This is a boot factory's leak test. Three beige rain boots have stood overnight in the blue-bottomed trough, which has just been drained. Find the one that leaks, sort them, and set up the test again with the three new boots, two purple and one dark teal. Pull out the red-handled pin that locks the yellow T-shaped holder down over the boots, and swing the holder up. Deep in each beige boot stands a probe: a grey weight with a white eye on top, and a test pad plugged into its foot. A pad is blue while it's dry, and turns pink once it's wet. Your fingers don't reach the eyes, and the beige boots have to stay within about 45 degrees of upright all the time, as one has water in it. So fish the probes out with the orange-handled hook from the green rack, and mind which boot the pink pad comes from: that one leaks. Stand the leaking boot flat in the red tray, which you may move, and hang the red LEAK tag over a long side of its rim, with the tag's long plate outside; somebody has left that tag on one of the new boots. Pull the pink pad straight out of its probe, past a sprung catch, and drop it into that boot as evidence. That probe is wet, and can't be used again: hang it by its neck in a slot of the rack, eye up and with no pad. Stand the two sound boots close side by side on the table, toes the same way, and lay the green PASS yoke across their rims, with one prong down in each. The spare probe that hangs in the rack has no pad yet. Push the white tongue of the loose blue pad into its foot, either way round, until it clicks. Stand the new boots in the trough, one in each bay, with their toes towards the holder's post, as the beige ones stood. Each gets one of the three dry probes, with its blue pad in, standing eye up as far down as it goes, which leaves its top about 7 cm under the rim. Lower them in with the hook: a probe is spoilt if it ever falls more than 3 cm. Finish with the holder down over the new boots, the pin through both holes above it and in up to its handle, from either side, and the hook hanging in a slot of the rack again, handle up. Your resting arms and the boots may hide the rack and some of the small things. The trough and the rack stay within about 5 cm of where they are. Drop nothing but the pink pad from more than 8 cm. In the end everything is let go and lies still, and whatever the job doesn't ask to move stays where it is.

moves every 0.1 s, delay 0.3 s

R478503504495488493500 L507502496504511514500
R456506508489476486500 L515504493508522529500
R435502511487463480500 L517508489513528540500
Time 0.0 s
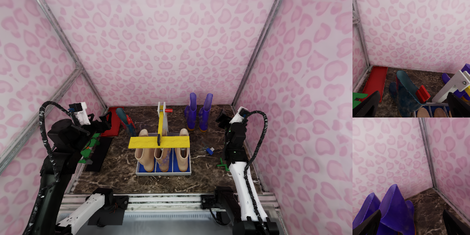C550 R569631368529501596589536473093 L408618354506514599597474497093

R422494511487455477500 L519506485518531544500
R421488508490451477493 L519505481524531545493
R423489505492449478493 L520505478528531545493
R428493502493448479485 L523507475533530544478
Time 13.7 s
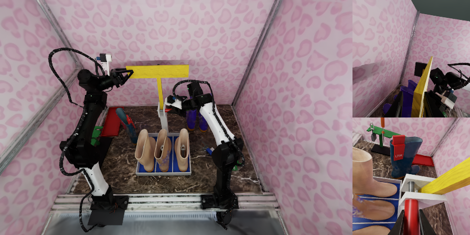C550 R480639378411543517506474597021 L444591401588476540532468411029

L499504504
L499504504
L499504504
L499504504
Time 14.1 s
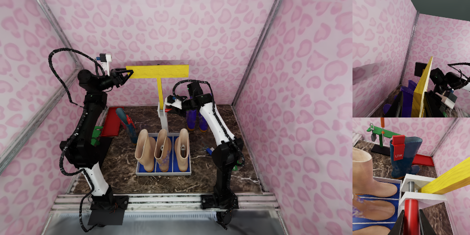C550 R480639378411543517506475597021 L444591401588476540532469411029

R500501501500500500529 L499504504497499500512
R500500501500500500529 L499504504497499500512
R501500501500500500524 L500503502498500500507
R502502500 L501502499
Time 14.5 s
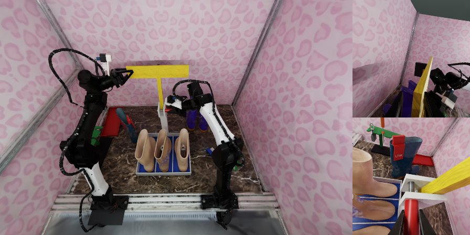C550 R480639378411543517506475597023 L444591401588475541532469411031

R515498494497500498500 L489503490502502501500
R527494487495499497500 L476504481503503502500
R538485484495500498500 L461511480500499502500
R546477485497503499500 L452514481496494502500
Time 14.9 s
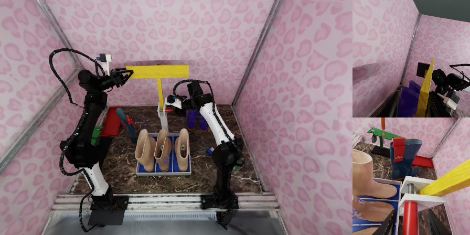C550 R479638378411542516505474597048 L443591402587475542533468411040

R552474473495508501500 L446525477492481505500
R555470459493512502500 L447530469491471509500
R557465443490517504500 L456523446492465515500
R556462436487521506500 L459513434494463520500
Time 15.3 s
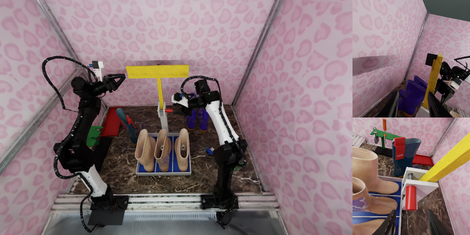C550 R490635377411542517508478597048 L427602403583480552541459419041

R554467436484525508506 L462516427491462523500
R552473440481528510506 L462527429486462522500
R550479443482532512507 L463537429480463521500
R548482443485534513500 L464539427477463519500
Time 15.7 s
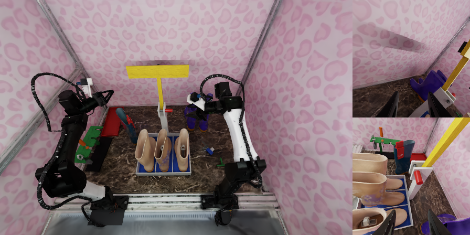C550 R508623364413539531527484595050 L407618391555501584572449453041

R539487451490530510500 L465535425476464518500
R531489460495525507500 L466531422476464517500
R517498477495515505500 L466526423476465516505
R509506491493508503500 L466525425477465516505
